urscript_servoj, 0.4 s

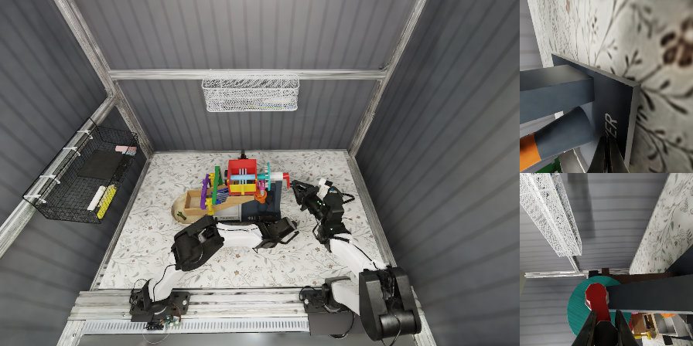R joints 5 67 25 39 -25 90, 356 -191 231, 85 52 -5, -6 0 -100, 17. L joints -64 131 83 -15 -45 37, 323 -91 19, 79 0 -61, -61 -1 -79, 0. Camera -119 -55 894, 63 0 -78, -1 -100 -1
servoj([0.0870, 1.1620, 0.4404, 0.6775, -0.4364, 1.5727]) # right
rq_move(209) # right
servoj([-1.1177, 2.2808, 1.4568, -0.2533, -0.7914, 0.6513]) # left
rq_move(255) # left

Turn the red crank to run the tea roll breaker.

servoj([0.0875, 1.1595, 0.4402, 0.6964, -0.4362, 1.5696]) # right
rq_move(253) # right
servoj([-1.1139, 2.2879, 1.4534, -0.2680, -0.7615, 0.6487]) # left
